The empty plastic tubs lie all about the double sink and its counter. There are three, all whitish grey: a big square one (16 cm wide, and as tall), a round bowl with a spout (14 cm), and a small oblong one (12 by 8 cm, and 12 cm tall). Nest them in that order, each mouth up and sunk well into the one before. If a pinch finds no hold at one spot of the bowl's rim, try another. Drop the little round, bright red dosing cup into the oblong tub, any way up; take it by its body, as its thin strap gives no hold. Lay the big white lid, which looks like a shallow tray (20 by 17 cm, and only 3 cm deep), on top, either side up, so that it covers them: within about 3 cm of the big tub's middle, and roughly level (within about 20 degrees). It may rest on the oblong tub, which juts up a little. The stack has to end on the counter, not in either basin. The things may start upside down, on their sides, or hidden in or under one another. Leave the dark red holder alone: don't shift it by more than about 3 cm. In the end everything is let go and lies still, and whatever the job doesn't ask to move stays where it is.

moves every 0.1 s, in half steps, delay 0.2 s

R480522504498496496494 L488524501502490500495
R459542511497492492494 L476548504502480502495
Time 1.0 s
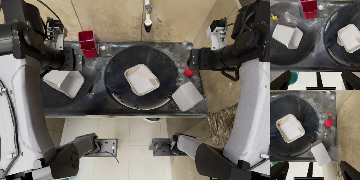C566 R564600323499588547600501501092 L447602322501589545600498503092

R443558513497490488500 L466564503504474502500
R445552514501494486492 L457556509512468505495
R451544516507498485492 L453546512515464507495
R454542520507500485500 L453544516517464507500
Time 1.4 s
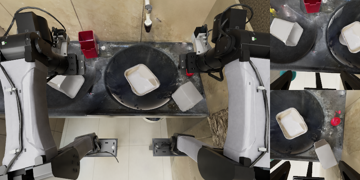C566 R556609324498591541599498510085 L445613322498591541600497509087

R454544522507500485493 L450546518517464507494
R454546522507500485493 L448548518517462507494
R452550524505500484500 L450548518517462509500
R452554524505500484493 L450544518517462509495
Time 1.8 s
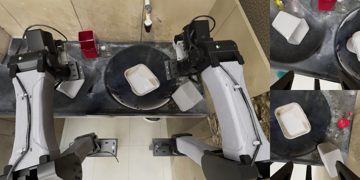C566 R546619325502592540598491517075 L439624322490590542597499525080

R450558528503500484493 L448544518517462509495
R452560526501498484500 L446544518517462509500
R450560526501498484493 L444546518517462509494
R450560524501498484493 L446550518517462509494
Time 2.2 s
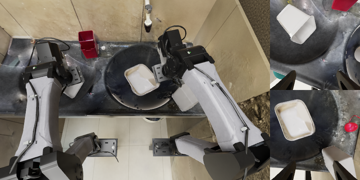C566 R536628328506592540596483523067 L434636323481589541592501540074

R450560522503498484500 L446552518515462509500
R450562522503498484493 L446556518513462509495
R450562522501498484493 L444558518513462509495
R448562522501498484500 L442558517513462509500
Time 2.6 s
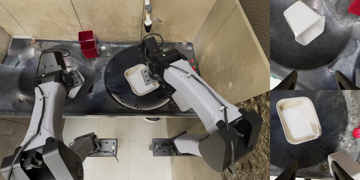C566 R527639330511592538593477529059 L428646324472587541584502554068

R448562522501496484492 L442558517513460509494
R448560522501496484492 L442556517515460509494
R448556524503496484500 L445556516515460509500
R444552525503496484493 L445556514515462509495
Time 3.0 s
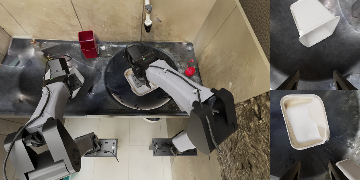C566 R517650332516592536589471535049 L422658325464586537574503567061

R439546531505494486493 L445556514513462509495
R443540531507494487500 L447554512513462511500
R462526525507498491500 L457534511511470509500
R470520520505500490493 L461526509511474509494
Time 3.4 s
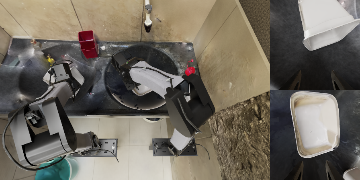C566 R508662334521591535584465541041 L416669326457584532563502578055

R472516518505500490493 L463520507511476509494
R472518518505498490500 L466526501507476509500
R477520510503498490500 L470526498505480506500
R483514509503500490500 L474522496503482506500
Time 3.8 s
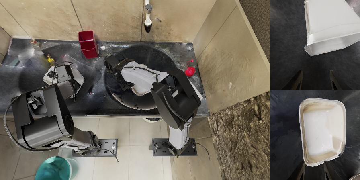C566 R502667337523590536582462544035 L412674328451582531554501584050

R485508511503500492500 L476518494504484504500
R487506511505500492500 L478516494504484504500
R489508507503500492500 L479516492502486504500
R489510507503500492500 L481516492502486504500
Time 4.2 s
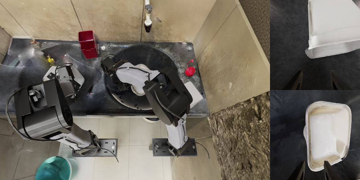C566 R499670337524590536580460545035 L410678329449581529549500587050

R489508507503500492500 L481516492500486504500
R494504505502502494500 L483512493500488504500
R498500506502502494500 L485506493500490504500
R500496504502502494500 L486500495502492504500
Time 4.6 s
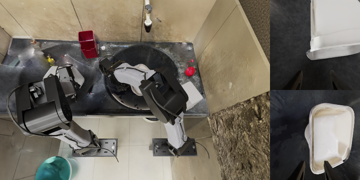C566 R497672338525590536579459547035 L409680329448581528546499589050

R502498504502502494500 L486498495502492504500
R502498504502502494500 L487500493500494504500
R502498504502502494500 L489500493500494504500
R502498502502502494500 L491502493500494504500
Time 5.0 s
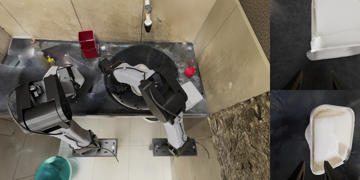C566 R496672338525590537579459546035 L408681329447580528545499589050

L494502496
R504500496 L498504496
R506500497 L500502496
R506500495
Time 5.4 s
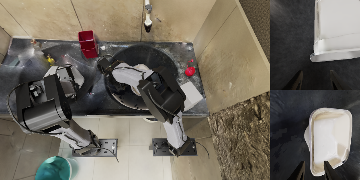C566 R496672339526589538578457545035 L407680328445579527543499590050

R504500494
R502500496
hold
hold
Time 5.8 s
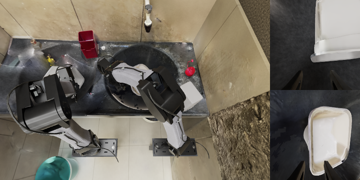C566 R496672339527588538578456545035 L406680328445579526543500591050

hold
hold
R502514502 L490514503498500498500
R506526504 L479528506
R507536507 L471540512496500498500
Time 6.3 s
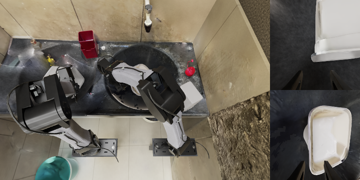C566 R497672339528588538578456545035 L407681328445579526542500591050

R509544511 L468538523498502498500
R511548511 L467530537502506498500
R513550511 L464522545504506500500
R513538511 L475510540506508500500
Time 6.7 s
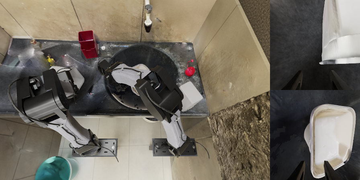C566 R497674339528588537578456545035 L404689325446582519539504592050

R513534511 L479510536504508498500
R511530511 L481510535504508498500
R511530509502496502500 L479514534504508498500
R513530507 L483512531504508498500
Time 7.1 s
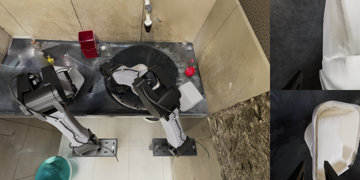C566 R497680340529588537578456545035 L399693327445582519539505592050

R513530507 L490504529504508498492
R513530509 L492496529504508498492
R513532509 L494492530504508498484
R515532507 L494492526504506498484
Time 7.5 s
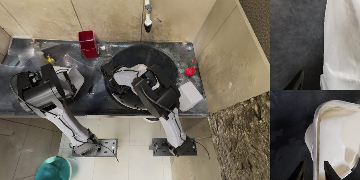C566 R498683340528588538578456545035 L397696327446582518539505592045

R513526507 L496494524504506498484
R512520505500498502492 L496496522504506498484
R512514505500498502492 L499498518502506498484
R512514503500498502484 L499500510500504498488
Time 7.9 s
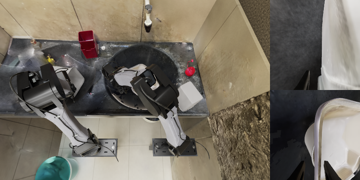C566 R498685341528588538578456545033 L397695329446582520540504592022

R512514501500498500484 L502500504500502498491
R510512501500498500486 L502500500500502500494
R506510500498498502490
R502506498498498502492 L498500496
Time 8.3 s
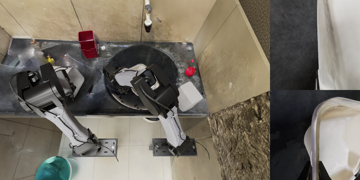C566 R499686341528588538578456544012 L397695331447582522542503591003

R498506498498498502494 L498500496
R496506496498498504495
R496506496498498504495 L498500496
R496506496 L498500496
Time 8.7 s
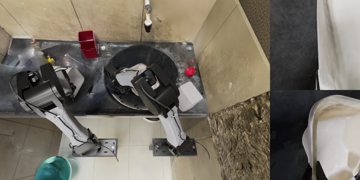C566 R500686342529588539577455545006 L397695332448582522543503590003

R496506496 L498500496
R496506496 L498500496
R496506496 L498500496
R496504496 L498500496
R496504496 L498500496
R496506496 L498500496
R496506496 L498500496
R496504496 L498500496
R496504496 L498500496
R496504496 L498500496
R496506496 L498500496
R496506496 L498500496
R498460498498500502494 L498472496495492490498
R500414498 L500446494490486477498
R524380500500494500494 L502420494487480467498
R546350504504486502494 L509408487487476461498
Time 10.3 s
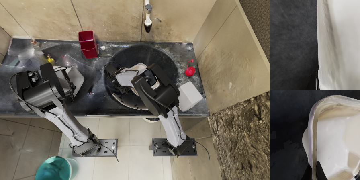C566 R500686342529588539577455545006 L397694332449583521542503591003

R574342508506478502494 L524396476491472457498
R596358500502472500494 L540388471496472452498
R605382491496466496494 L557382469502470450498
R599392486494462496494 L565378469508468449498
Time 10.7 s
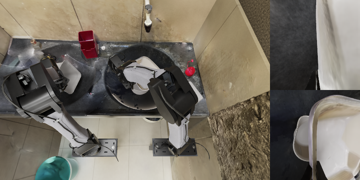C566 R508668343525587542576455548006 L395683333463592513535501594002

R594390484496460496494 L571376470510468449498
R590388483496458498494 L573376472512468447498
R592392477496456498494 L574376474512466447498
R594398474496456498494 L577376472515466445498
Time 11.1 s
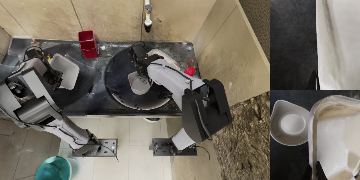C566 R526653343521587544568455558006 L401667331483598512521491597002

R585418467496458498494 L581388470512470451498
R571432464496460498494 L583398469510474455498
R559442465496460500494 L583408469508476456498
R530458472498468500494 L564430475507482468498
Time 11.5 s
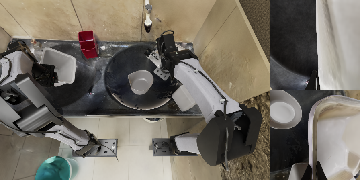C566 R545639341517587546558453567006 L408653330503598518504482598002

R533462471500470502494 L564432473507482468498
R539460469504470504494 L573430470507482468498
R559456465504470504494 L583420467507482464498
R538460471506476504494 L566430473506486472498
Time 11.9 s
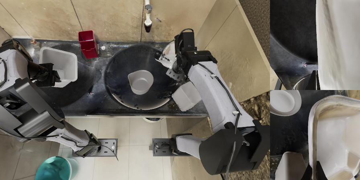C566 R555636338513589545549455575006 L415646327516597520493481598002

R501468482506478504494 L573430470506484470498
R483474493506482504494 L581428467507482464498
R482476495508488505494 L585426465507480464498
R482476495508492505494 L598432456507480460498
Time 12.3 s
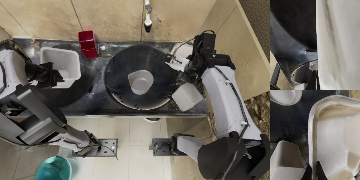C566 R563633334510589545544456578006 L422640324525594523486480597002

R484476495508494505494 L607446449505478458498
R486478497508496505494 L613458443504478454498
R492484497504498504494 L615466443502478454498
R494492500 L617470449502480456498
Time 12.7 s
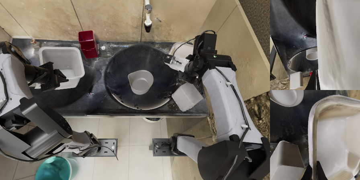C566 R562632334507588546541455579006 L432632320536588531474478594002

R498496502 L614474451500482456498
R500494504 L598478460499486462498
R502492506 L589480461501488464498
R502492506 L579484462501490466498
